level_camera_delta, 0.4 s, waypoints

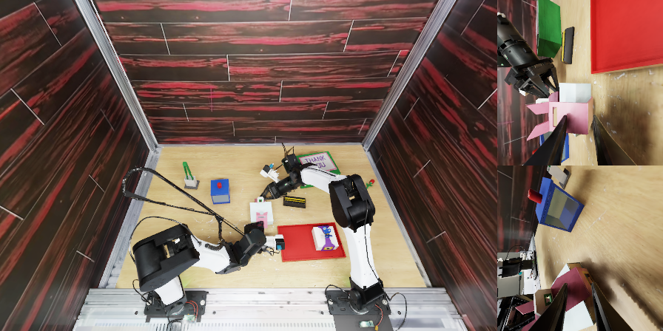R 54 831 507, -81 57 -14, 43 73 53, 36. L 40 832 371, 40 49 77, 2 84 -55, 38. Camera 883, -1 77 64, 100 1 0

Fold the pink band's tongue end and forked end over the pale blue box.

R500502488502501498499 L504494512505504500501
